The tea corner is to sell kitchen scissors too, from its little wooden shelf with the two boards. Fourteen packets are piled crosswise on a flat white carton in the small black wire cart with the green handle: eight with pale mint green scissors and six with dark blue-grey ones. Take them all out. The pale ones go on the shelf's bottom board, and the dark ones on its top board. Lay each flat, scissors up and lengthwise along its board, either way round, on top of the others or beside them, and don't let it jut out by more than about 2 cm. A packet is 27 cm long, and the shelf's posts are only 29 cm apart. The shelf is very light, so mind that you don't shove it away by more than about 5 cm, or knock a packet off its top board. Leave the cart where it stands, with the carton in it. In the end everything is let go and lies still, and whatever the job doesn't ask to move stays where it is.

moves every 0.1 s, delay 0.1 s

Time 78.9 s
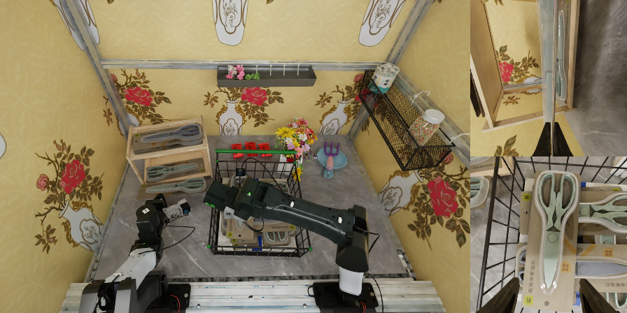C550 R507676338500586551600499502062 L432697361485532594503595468003

R506505508501507500500 L497496504509493497498
R506504508502506499500 L499496504509493496498
R506504508502505499500 L500498502507495496498
R506502508502505499500 L499499501506495496498
R506501509501504499500 L498496501507494496498
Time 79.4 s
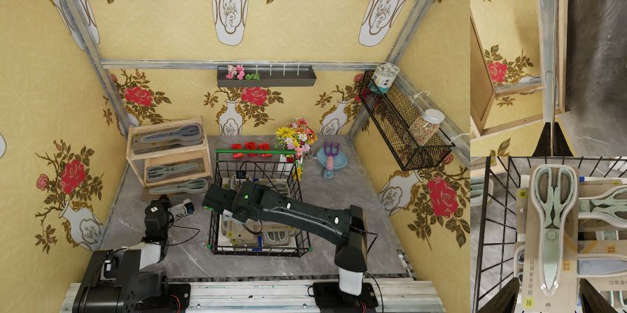C550 R507677337501586551600499500062 L432701363482533593502594467003

R506499510502504499500 L500498501506495496498
R506499509502504499500 L500498501506495496498
R506499509501504499500 L499495501507495496498
R506499509501504499500 L499495502507495495498
R504498506 L499494502507495495498
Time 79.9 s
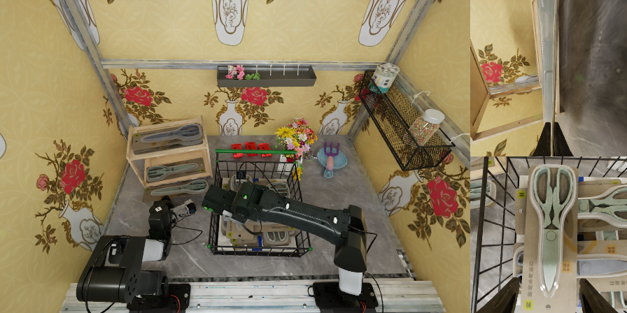C550 R507678338503586551600498498062 L433705364480535591502593464003

R504497505 L498493502508495495498
R503496504 L498490502508496495498
R502496502 L497488501509496495498
R501497501 L498485501509497495498
L498486501508497495498
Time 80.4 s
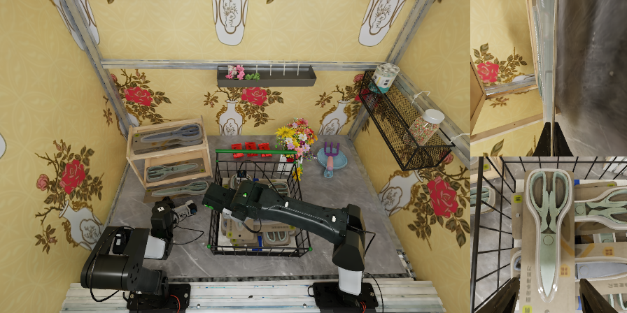C550 R508677339504585552600498496062 L433706364479535591502594465003

L498488500507497495498
L498488500507497495498
L498489500507497496498
L499490500506498497498
L499493499504499498498
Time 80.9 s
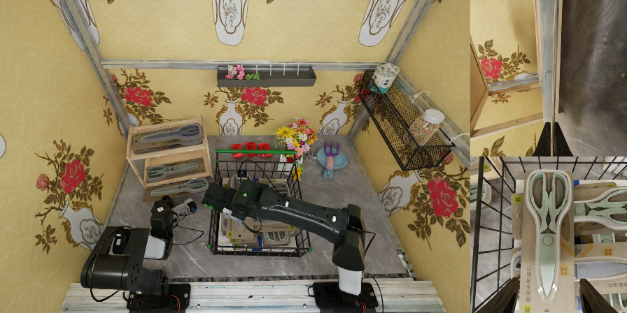C550 R508677339504585552600498496062 L433703364478531592506595470003

L500497499
hold
hold
L500502499
L500502499
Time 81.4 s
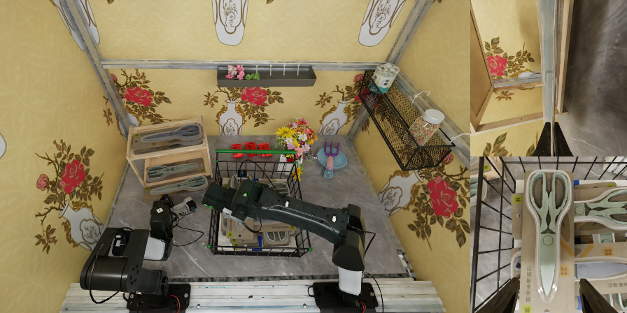C550 R508677340504585552600498496062 L433702364478530593507596471003

L500502499
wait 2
R495503504501499503500 L500500507
R490507509502498505500 L501499513500502501498
R491519517502499504500 L498500524
R493529522501499503500 L496500534
R494523517 L495498529
R495527515 L495496530502501501498
R495533512499499501500 L495496532
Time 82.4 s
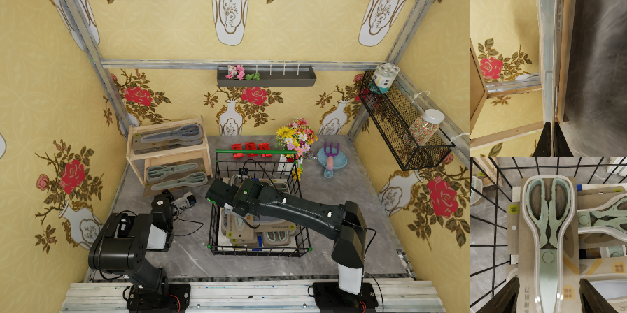C550 R508684347502584554600501494062 L431704373478531593507595470003

R496538509 L493498539500501501498
R496536508 L491499541
R496533504498498499500 L491503539
R498530500497498498500 L492508537496501501498
R497523499497498499500 L492509535497501501498
